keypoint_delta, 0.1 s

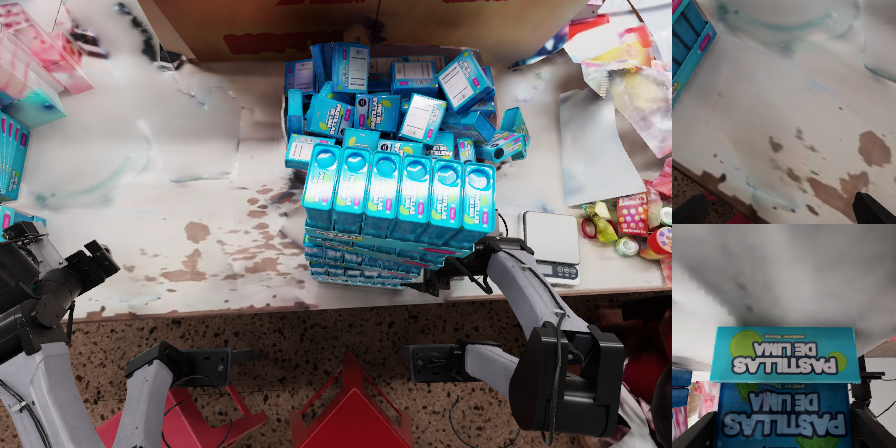R 157 782 153, -72 69 7, -9 1 -100, 81. L -486 637 132, -34 78 53, 84 -1 55, 91. Camera 844, -1 95 31, 100 1 0

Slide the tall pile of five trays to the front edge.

R520494500511512481515513515 L500500500504500502496499498
